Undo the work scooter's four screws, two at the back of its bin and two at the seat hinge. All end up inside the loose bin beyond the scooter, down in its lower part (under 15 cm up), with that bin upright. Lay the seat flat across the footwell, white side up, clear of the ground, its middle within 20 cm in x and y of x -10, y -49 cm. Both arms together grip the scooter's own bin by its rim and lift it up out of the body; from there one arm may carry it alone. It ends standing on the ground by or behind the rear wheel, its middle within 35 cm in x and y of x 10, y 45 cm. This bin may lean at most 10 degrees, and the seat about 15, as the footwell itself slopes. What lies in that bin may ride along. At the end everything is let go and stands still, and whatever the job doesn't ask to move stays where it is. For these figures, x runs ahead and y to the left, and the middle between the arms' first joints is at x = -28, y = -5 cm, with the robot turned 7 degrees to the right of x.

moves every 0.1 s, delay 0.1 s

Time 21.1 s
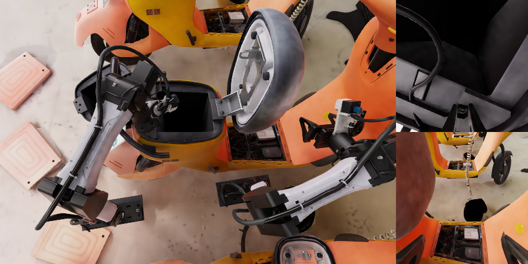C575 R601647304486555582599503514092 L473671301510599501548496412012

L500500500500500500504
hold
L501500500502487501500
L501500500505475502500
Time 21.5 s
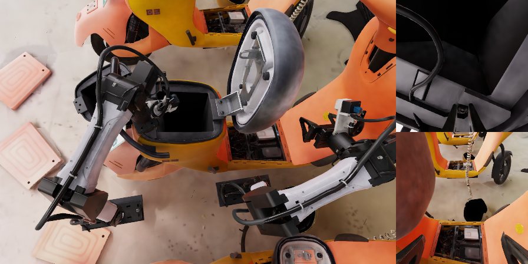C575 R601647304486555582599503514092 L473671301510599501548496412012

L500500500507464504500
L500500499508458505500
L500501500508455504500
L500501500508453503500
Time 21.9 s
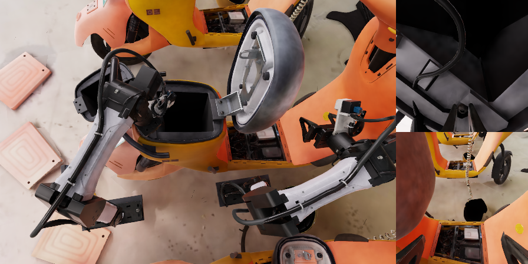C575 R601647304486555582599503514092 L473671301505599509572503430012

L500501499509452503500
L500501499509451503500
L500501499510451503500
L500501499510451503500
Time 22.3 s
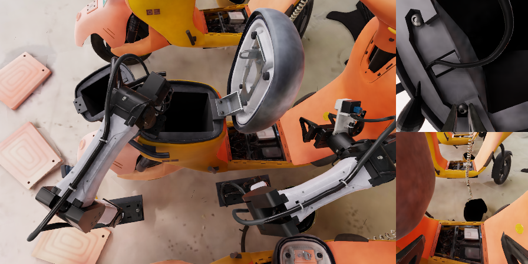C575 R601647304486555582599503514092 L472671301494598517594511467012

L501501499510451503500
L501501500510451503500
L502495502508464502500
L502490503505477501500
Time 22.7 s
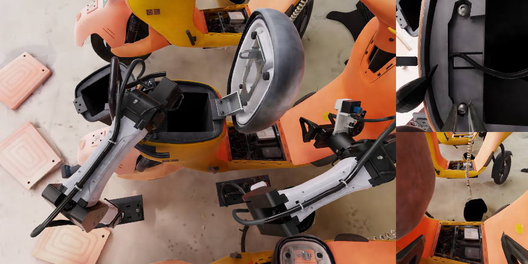C575 R601647304486555582599503514092 L472670301480596520597517516012

L505484498505492499500
L508478492507501496500
L509469485509509494500
L509461478511514492500
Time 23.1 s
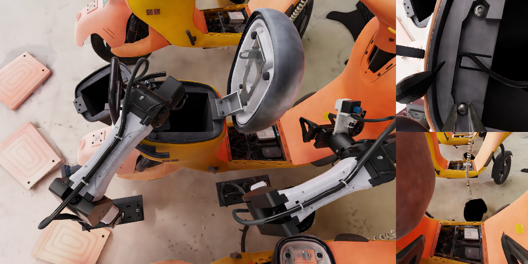C575 R601647304486555582599503514092 L472669300478596519596518522012

L504455472511519490500
L495457471511521492500
L484462471510523495500
L478464472510524496500
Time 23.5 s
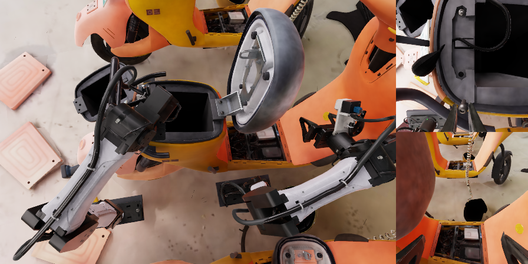C575 R601647304486555582599503514092 L474656293493595531600505506012

L463466478510522498500
L451468484510519500500
L443475492509515504500
L442481498507514506500
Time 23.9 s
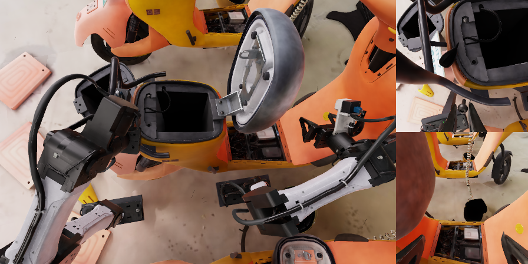C575 R601647304486555582599503514092 L458644287504590544599501489012

L445490510504513509500
L448495520502514510500
L456502532500516509500
L462509543499517509500
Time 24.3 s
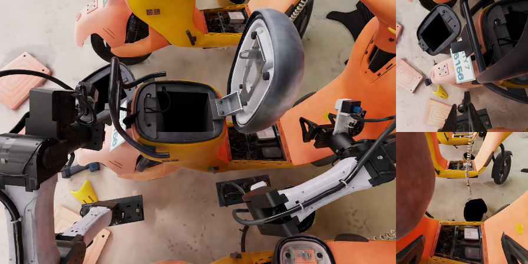C575 R601647304486555582599503514092 L440643291500590543599507486012

L468517549498518508500
L471521550497517507500
L473524549497516506500
L475527550498516505500
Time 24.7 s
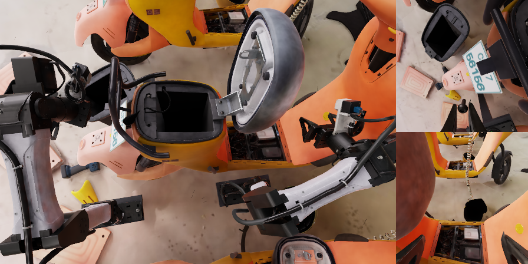C575 R601647304486555582599503514092 L427653309500593536595512470012

L476530548498515505500
L477533548498515505500
L478535547499515504500
L478537546499514504500
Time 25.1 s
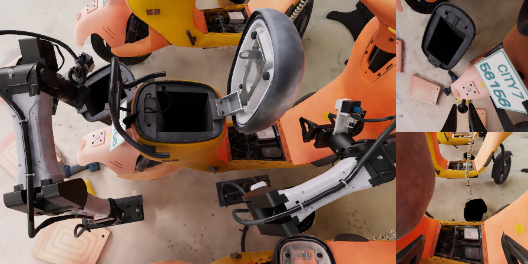C575 R601647304486555582599503514092 L420665323501595531590512458012

L478538545500514504500
L479539545501515505500
L478540544502515505500
L477541543502515506500
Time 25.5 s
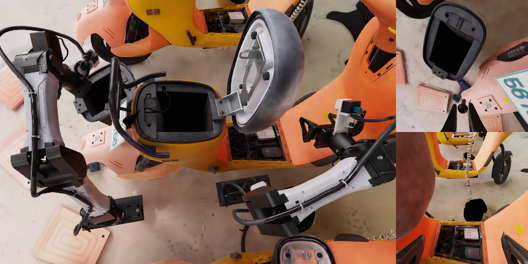C575 R601647304486555582599503514092 L413681338503596527583513446012

L475542542503515506500
L475543541504515506500
L475544539505515506500
L476545538505514507500
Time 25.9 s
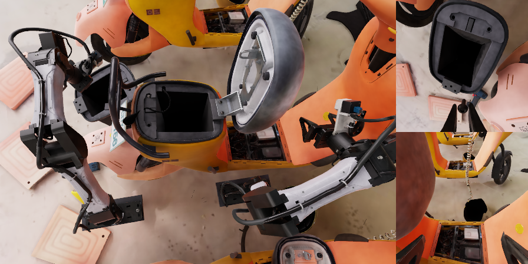C575 R601647304486555582599503514092 L406698351502596528574518435012

L478544534505513506500
L481542530505511506500
L484537524505508505500
L486533520506506505500
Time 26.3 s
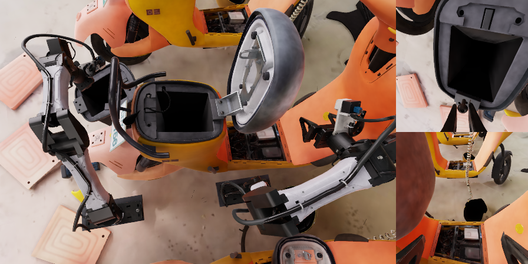C575 R601647304486555582599503514092 L399716361500595532564524427012

L489527516505504504500
L492527509503503503500
L494528503
L496527499
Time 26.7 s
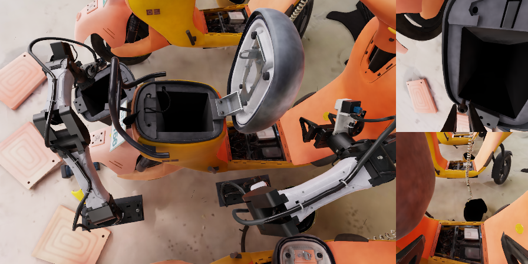C575 R601647304486555582599503514092 L396724368498592539559533426012

L496519498
L497511499
L497507499
L497506499
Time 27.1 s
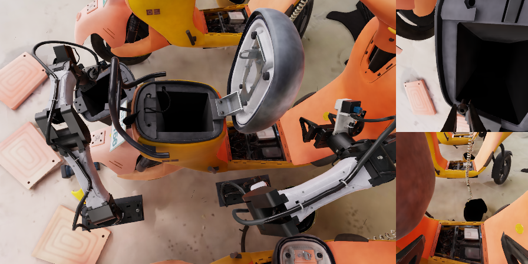C575 R601647304486555582599503514092 L396727368498592538559532425012

L497506499
L497506499
L497506499
L497506499
L497506499
L498506498
L499505498
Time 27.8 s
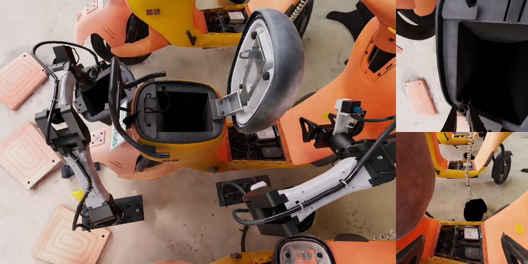C575 R601647304486555582599503514092 L395728368498592538559532426012

L500503498
L501503499
L501503499
L500503499
L501502499
L500502499
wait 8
L500518498501500500500
L500535498502500499500
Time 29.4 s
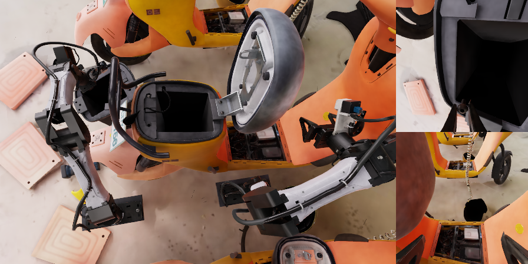C575 R601647304486555582599503514092 L395729368498592539559533426012

L501547494
L502550494
L502547496
L503542498
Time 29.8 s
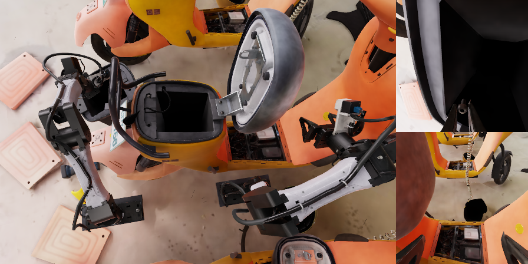C575 R601647304486555582599503514092 L394747367497592540559533427012

L502537500
L502534500
L502532500
L502529501
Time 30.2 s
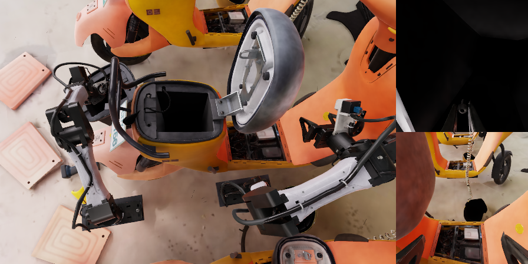C575 R601647304486555582599503514092 L395759366498592539559533426012

L501527503
L501524505
L501520508504501500500
L501516510506502501500
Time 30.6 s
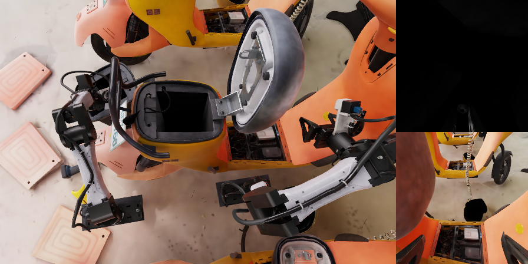C575 R601647304486555582599503514092 L396772363499593536559530425012

L501512510505502501500
L502514506502502501500
L502515506
L500511511504502501500
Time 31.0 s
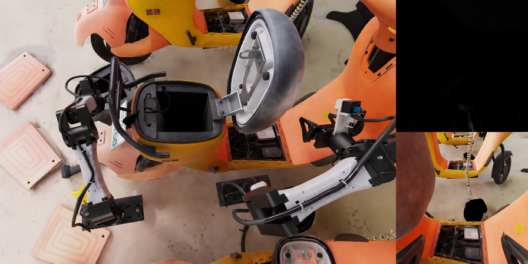C575 R601647304486555582599503514092 L396780362498593538559531425012

L497503516506502502500
L497499518506501502500
L498496517505501502500
L498495516505501502500
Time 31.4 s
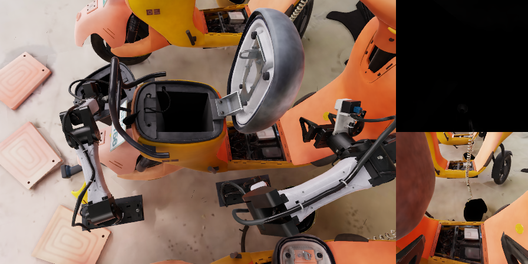C575 R601647304486555582599503514092 L396785363498592539558533425012

L497493514504501501500
L497491514504501501500
L498489514504501501500
L499489513503501501500
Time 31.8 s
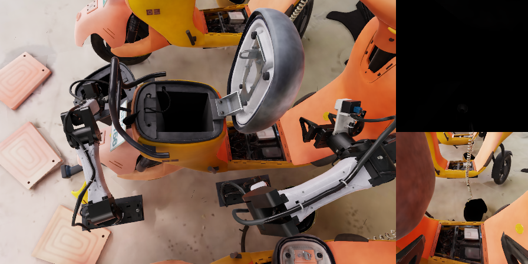C575 R601647304486555582599503514092 L396786363498592540557534425012

L499489513503501501500
L499490513503500501500
L499491511503500501500
L499491510
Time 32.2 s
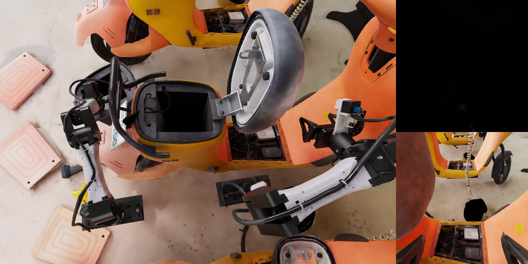C575 R601647304486555582599503514092 L396786364497592540557534425012

L499491510
L499491510
L498491510
L498491510
L498491510
L499491510
L499491510
L498492509
L498491509
L498491509
L498492509
L498491509
L498491509
L498492509
L498492509
L498492509
L498492509
L498492509503500501515
L498492508502500501515
L499494506501500500510
L499494505
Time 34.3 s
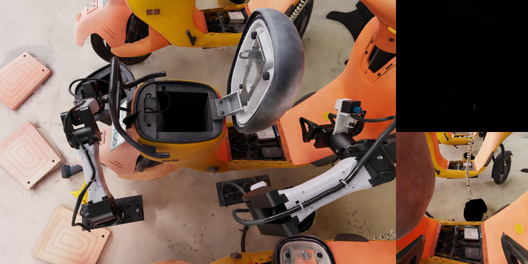C575 R601647304486555582599503514092 L395785366497591542557536426026

L500496503
hold
L500488501
L500477501
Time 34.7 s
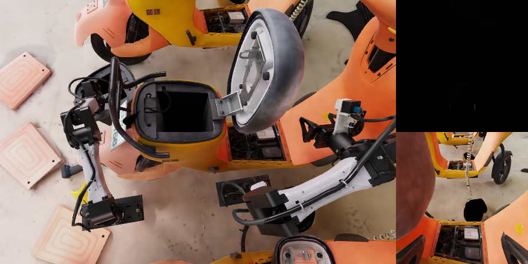C575 R601647304486555582599503514092 L395784366497591542557536426026

L500467501500499499500
L500455504501499498500
L496444512503498499500
L494440515503498499500
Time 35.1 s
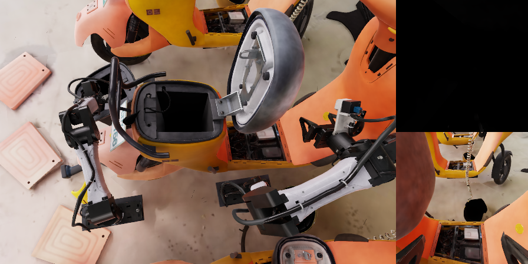C575 R601647304486555582599503514092 L396782363498592538557532425026

L496441512503498499500
L498442510503498499500
L498438509504498499500
L499435507504498499500
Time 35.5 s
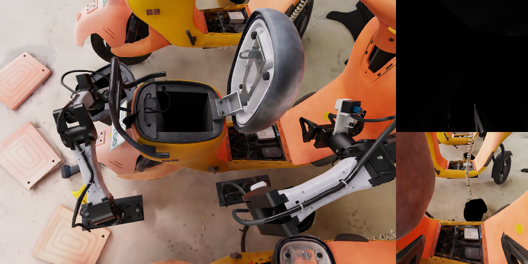C575 R601647304486555582599503514092 L395767365498593538558532425026

L500431506503498499500
L500430505503498499500
L504423507504499499500
L507416509505500499500
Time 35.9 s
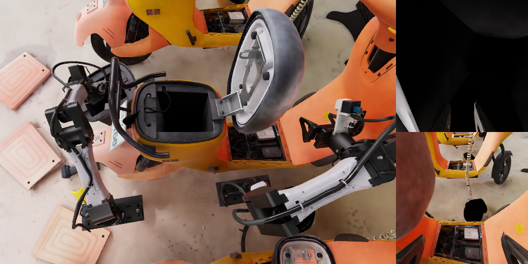C575 R601647304486555582599503514092 L395751365498593537558531425026

L513411512507500499500
L517407519510499499500
L526404523512499498500
L533404524513498497500
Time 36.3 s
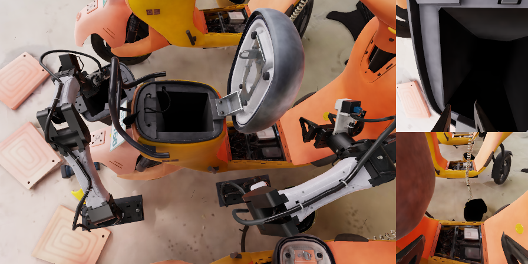C575 R601647304486555582599503514092 L397734366499593537559530425026

L536406523514497496500
L536408521514496496500
L537410518515496495500
L539410516515495494500
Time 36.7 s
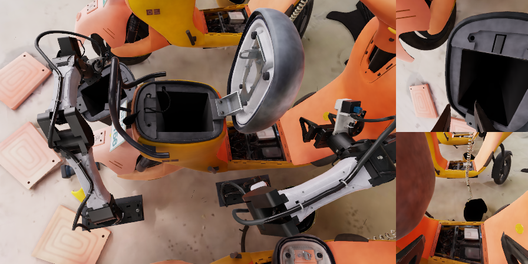C575 R601647304486555582599503514092 L406713372500589545561536429026

L540409513515495494500
L540408512516495493500
L540408510517495493500
L539407507518495493500
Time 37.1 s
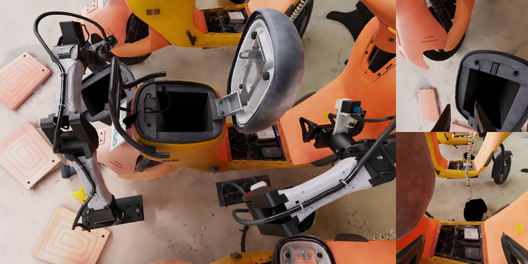C575 R601647304486555582599503514092 L417693377502584555565540436026

L539407503518495493500
L538407500518495493500
L538408496519495493500
L538409492519495493500
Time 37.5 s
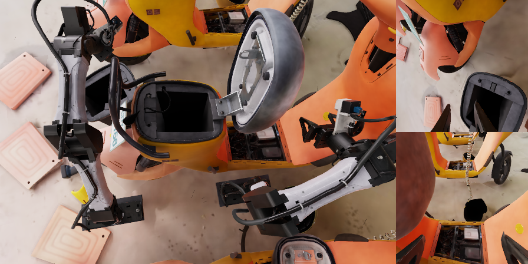C575 R601647304486555582599503514092 L431670380506573568570546445026

L539410488518495493500
L540411486518495493500
L543418480515495492500
L545425474513495492500
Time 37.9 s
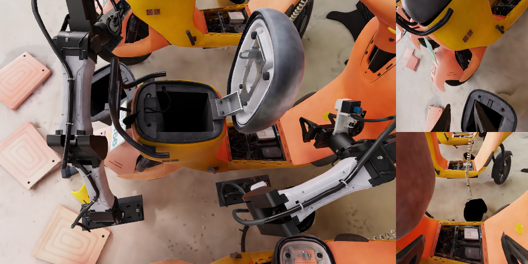C575 R601647304486555582599503514092 L445650379510562578573549452026

L551441467507496491500
L554454462503496491500
L553473458497496492500
L550486455493495493500
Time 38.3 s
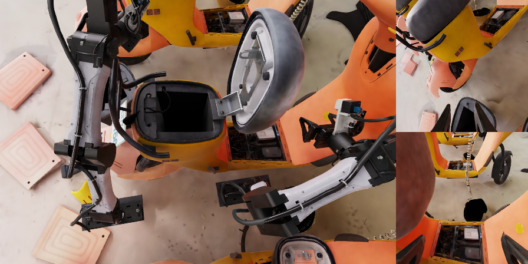C575 R601647304486555582599503514092 L461642372514561578576544452026

L540501453488495496500
L533511453485494497500
L521517455484493499500
L513519457483493500500
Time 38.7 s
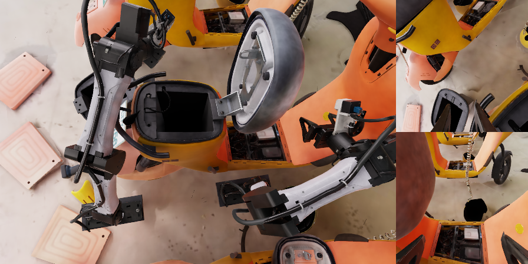C575 R601647304486555582599503514092 L478650357515576563577531444026

L504519459483492501500
L499516463485492501500
L495516467486492501500
L491515467486492501500
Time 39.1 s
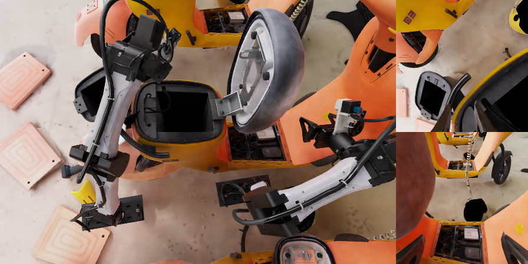C575 R601647304486555582599503514092 L479660345510589545579520443026

L490508469488492500500
L489504471490493499500
L488500473491493499500
L487499473491493499500
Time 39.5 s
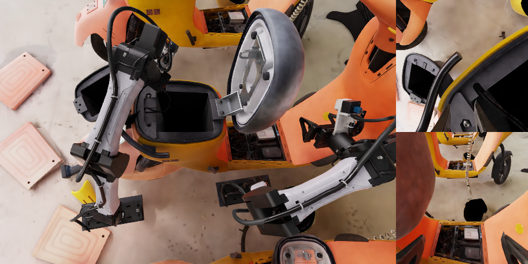C575 R601647304486555582599503514092 L477667339506594533582514444026

L489498476492493498500
L488498479493493498500
L488495481494494497500
L489494481495494497500
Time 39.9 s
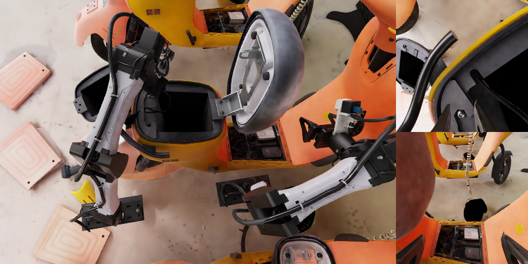C575 R601647304486555582599503514092 L474671333504597522585509447026

L491492483496495497500
L492492483496496498500
L494491485498496498500
L495491487499496498500
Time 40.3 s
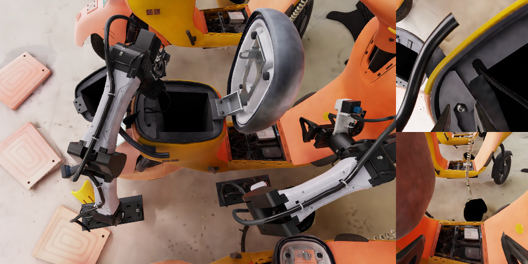C575 R601647304486555582599503514092 L472672331504599516586505450026

L495490489500497498500
L496488491501498498500
L496487492
L497487492
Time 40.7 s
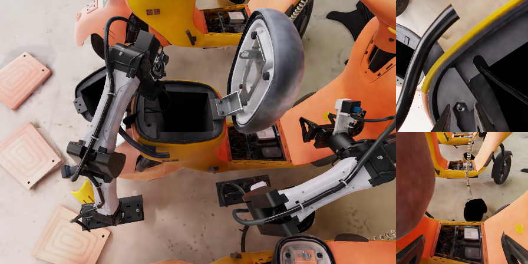C575 R601647304486555582599503514092 L471673330504599514587504451026

L497487492
L497487492
L497487492
L497487492
L497488493
L498493495
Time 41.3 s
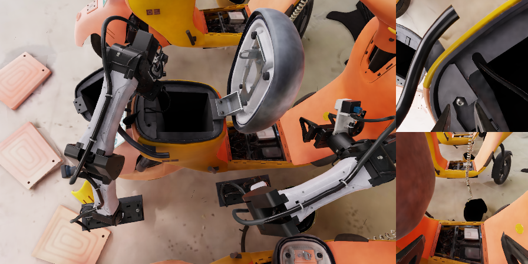C575 R601647304486555582599503514092 L471670328505598516587503451026

L499499497
L500502499
L500502499
L500502499
L500502499
L500502499
L500502499
L500502499
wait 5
L499502501
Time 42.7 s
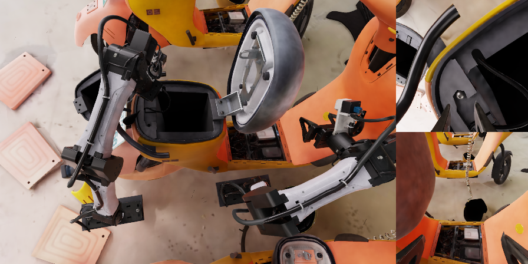C575 R601647304486555582599503514092 L470670328505599516588503452026

L499503502
L498506503499499501500
L498508503498499501500
L498510504
L498512505497499501500
L498514505496499501500
L499516506496500501500
L501517507496500501500
L502518507496500502500
